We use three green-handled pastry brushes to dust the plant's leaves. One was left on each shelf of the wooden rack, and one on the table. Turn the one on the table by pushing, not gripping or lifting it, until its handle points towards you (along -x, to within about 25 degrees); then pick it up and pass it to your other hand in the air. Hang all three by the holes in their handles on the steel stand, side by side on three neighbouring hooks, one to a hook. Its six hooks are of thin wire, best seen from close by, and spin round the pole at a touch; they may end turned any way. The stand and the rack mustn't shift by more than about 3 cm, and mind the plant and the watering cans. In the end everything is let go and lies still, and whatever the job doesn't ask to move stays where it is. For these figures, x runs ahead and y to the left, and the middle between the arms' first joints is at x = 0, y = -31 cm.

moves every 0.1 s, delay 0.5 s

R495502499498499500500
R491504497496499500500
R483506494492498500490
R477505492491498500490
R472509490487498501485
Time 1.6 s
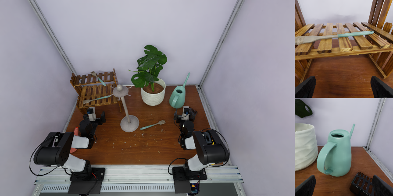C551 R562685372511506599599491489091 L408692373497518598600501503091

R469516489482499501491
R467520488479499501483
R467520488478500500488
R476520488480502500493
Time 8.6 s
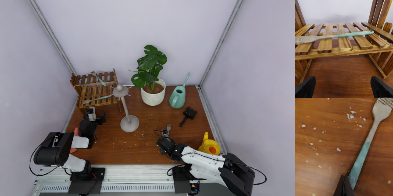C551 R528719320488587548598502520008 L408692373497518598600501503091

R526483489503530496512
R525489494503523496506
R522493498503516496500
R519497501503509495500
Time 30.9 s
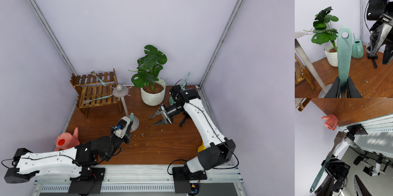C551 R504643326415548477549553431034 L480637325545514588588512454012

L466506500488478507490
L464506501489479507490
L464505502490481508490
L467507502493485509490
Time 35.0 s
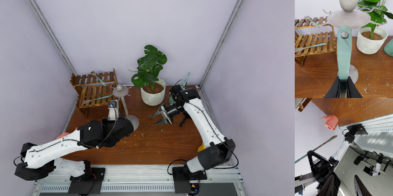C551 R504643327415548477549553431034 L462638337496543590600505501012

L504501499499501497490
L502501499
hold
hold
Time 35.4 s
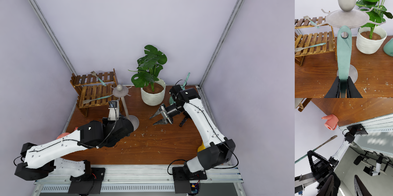C551 R504643327415548477549553431034 L463638337498543590600504500012

hold
hold
L500500500
L500500501
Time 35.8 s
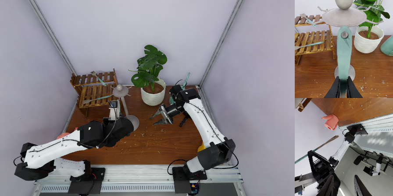C551 R504643327415548477549553431034 L464638337500544590600502499012

L500501502
L500501503
L500502504
L500502504
L500501503
L500500502
hold
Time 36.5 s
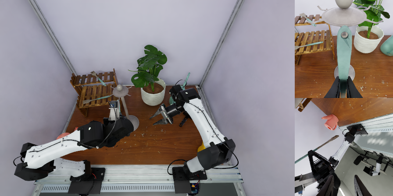C551 R504643327415548477549553431034 L464639337500544590600501500012

hold
hold
hold
hold
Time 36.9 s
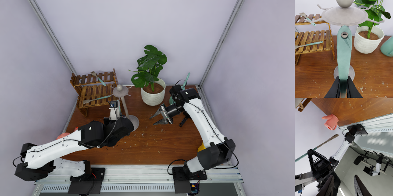C551 R504643327415548477549553431034 L464639337500544590600501500012

hold
hold
L500501501
L501502502
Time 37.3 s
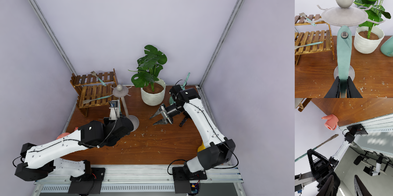C551 R504643327415548477549553431034 L464639338500544590600501500012

L501503503
L501503503
L501503503
L501502503
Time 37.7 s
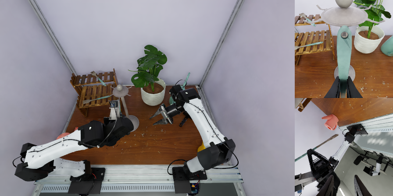C551 R504643327415548477549553431034 L464639338500544590600502500012

L501503502
L501503502
L501503503
L501503505
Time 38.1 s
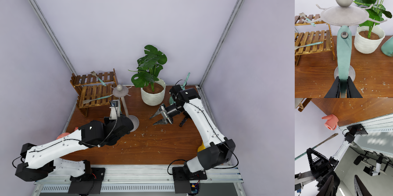C551 R504643327415548477549553431034 L464640339499544590600502500012

L501504506
L501504506
L502503504
L502501502
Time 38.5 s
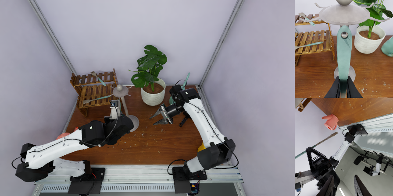C551 R504643327415548477549553431034 L464641340499544590600502500012

L502500500
hold
hold
hold
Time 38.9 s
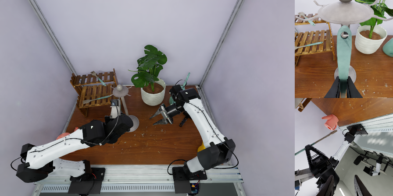C551 R504643327415548477549553431034 L463642341499544590600502500012

R499502500507498499500 L501501502502501500490
R499503499514496498500 L501501504505501500490
R499504498521494497500 L500501506508500500490
R498504496526492497500 L500501508510500501490
R498504494528491498500 L500501509511499502490
R498506496528491497500 L501500510511499502490
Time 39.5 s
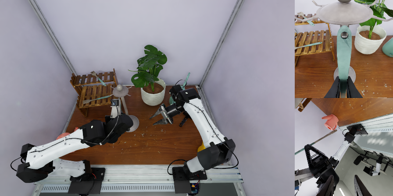C551 R504643327415548477549553431034 L464642342500544590600502499012

R498507499528491497500 L501500510510499502490
R498507501529491497500 L502499510510499501490
R498507502529492497500 L502499509510500501490
R498506503530492497500 L501499508510500501490
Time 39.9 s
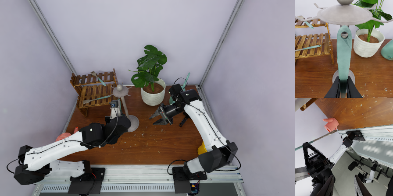C551 R503644326418555484555566448034 L463642343501535594600500498012

R497504504530492497500 L502499508510500501490
R497504505531492497500 L502499507510499501490
R496503506531492497500 L502498507509499501490
R496503507531492497500 L502498507509499501490
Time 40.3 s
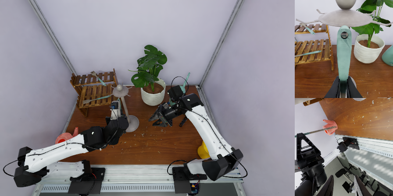C551 R503645325421561492560574471034 L463643346501525597600501499012

R496501508531493497500 L502498507508500501490
R495501509532493497500 L502498506508500501490
R495500509532493497500 L502498504506500501490
R495499510532493497500 L502498503504500501490
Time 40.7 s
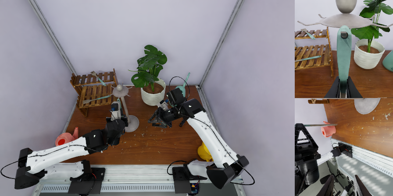C551 R502646325423564502564577496034 L463643347501516599600501499012

R494498510532494498500 L502498502502500500520
R494497510533494498500 L502498502501500500520
R493496510533494498500 L502499502501500500516
R493494511533495498500 L502500501
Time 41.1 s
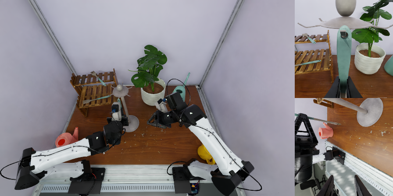C551 R501647325425565511566573518034 L463643349501509600600502499012

R492493511533495498500 L502501492
R492494511533496498500 L502503482
R493493511533496499500 L499503468
R493492510532497499500 L495501458
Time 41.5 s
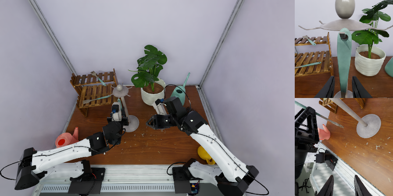C551 R499648326426563523566563541034 L463642349501508600600502499030

R494490510526498500500 L491500464
R493489509525498501500 L474501480498495500500
R493490509524499501500 L461503493496493501500
R493493506523498500500 L455503498495494501500
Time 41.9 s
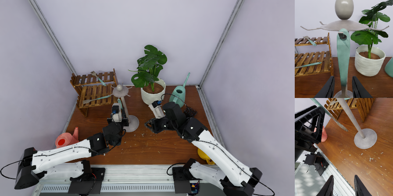C551 R497649326426558535564545562034 L465642343503507600600502497030

R493491505523498501500 L453502507494493502500
R494490505524499501500 L457503514492493505500
R494491504524499501500 L461504519490493507500
R495489504519500502500 L477503512491498505500
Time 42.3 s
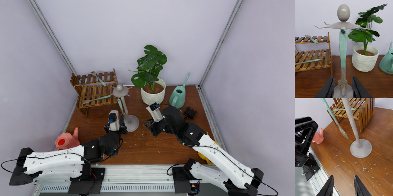C551 R495649327426552543562530572034 L458640336501507600600499499030

R495489505519500502500 L479500512490498503500
R495490504520500502500 L476499515489498502500
R494492502521499501500 L468496521487494502500
R495491502517500502500 L479499515490498502500
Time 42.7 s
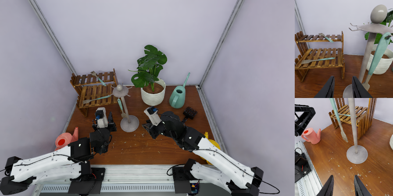C551 R494650326425546548560515579034 L443640342488513598599502512030

R495489502518501502500 L483500515488499501500
R495490501519501502500 L481501518486499500500
R494492499521500502500 L473497524484495500500
R497491501517501503500 L483497515488498499500
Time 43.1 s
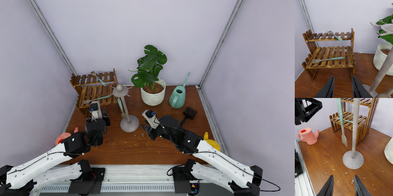C551 R492651326425541552559503581034 L433638347481519596598504519030

R496489501518501503500 L487502516487500498500
R496488499519501503500 L485501519486499497500
R494490497521500502500 L477497528485496495500
R497490499517501503500 L487499519488499496500
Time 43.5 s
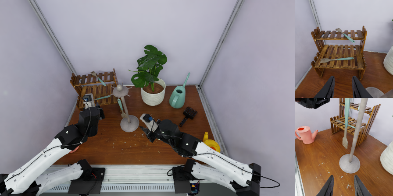C551 R490652325425534556556489582034 L423636355471530591596507528030

R497489499518502503500 L492503521488501495500
R497489497519502504500 L494505524488501494500
R495491493520501503500 L489502534488498493500
R496491493521502502500 L496506538488499493500
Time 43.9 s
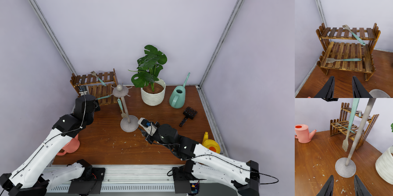C551 R488653324424529559554477581034 L416634363467540586594507533030

R496488493522502503500 L503511538488500492500
R497489493522502503500 L508513537489501492500
R499490497517503504500 L507511523492500493500
R499490495516503504500 L512512520493500494500
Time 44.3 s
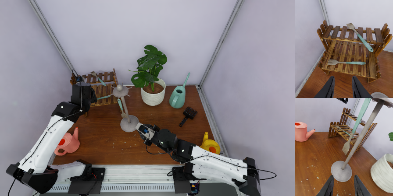C551 R486654322424521561551462577034 L411634374466551579593506536030

R499489493517503504500 L517513520494501495500
R498491490517502503500 L520512526495501495500
R500492493515503503500 L519515521494501495500
R501490493515503504500 L520515515494501496500
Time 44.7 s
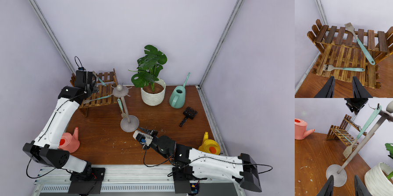C551 R484655319423512563549448570034 L412637387469559574593505536030

R502490492514503505500 L520511510496501496500
R502491491513502504500 L519508508497501497500
R503490493512502505500 L516508507497500497500
R504489495510503505500 L514508506497500498500
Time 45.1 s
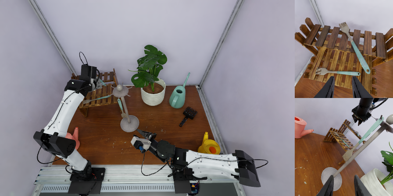C551 R482655316423506563547438563034 L415640395470562572593503536030

R504491495508502505500 L513508505497500498500
R504492493508502505500 L510506502497500498500
R504493492509502504500 L508504500
R503495491509502504500 L506503498
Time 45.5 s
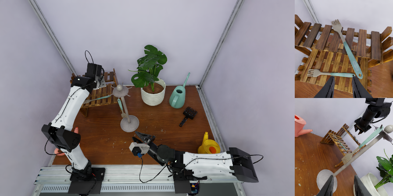C551 R481655313423499563546430555034 L419642399472564571594502535030

R504494493508502504500 L506503497
R506493497505502505500 L506504497
R507491499503502505500 L506503498
R507493500502502505500 L504503499
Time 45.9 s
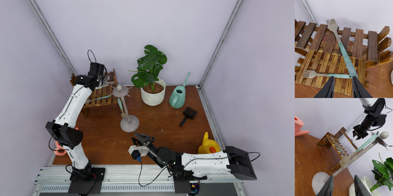C551 R480655311423494563546426549034 L421643401472565571594502535030

R506495499501501505500 L502502500
R506495499501501505500
R504497499500501504500
R503497499
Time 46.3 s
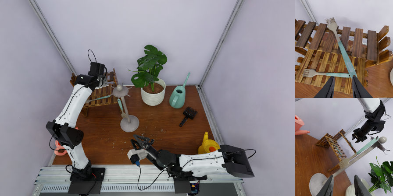C551 R479654310423490563546423544034 L422644400473566570594502535030

R502498500
hold
hold
hold
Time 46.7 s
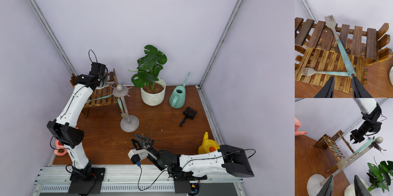C551 R480653310424487564549424543034 L422644400473567569594502535030

hold
L501503504499499499500
L502507507497497497500
L503512510495495496508
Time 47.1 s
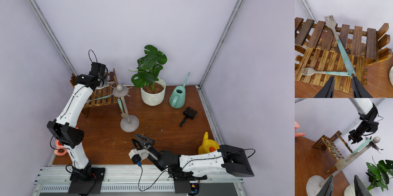C551 R481653310425486564550425543034 L422644400473567569594502535030

L503518510493494495508
L501521506493494496509
L500521503493495497505
L498518501494495497500
L498512501496496498500
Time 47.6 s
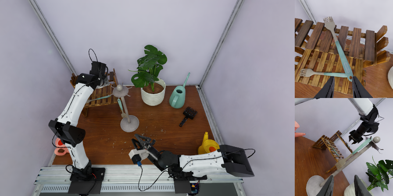C551 R481653310425486564550425543034 L423644403474568569593499536034

L497511500497497499500
L496511500
L495512501
L495515502
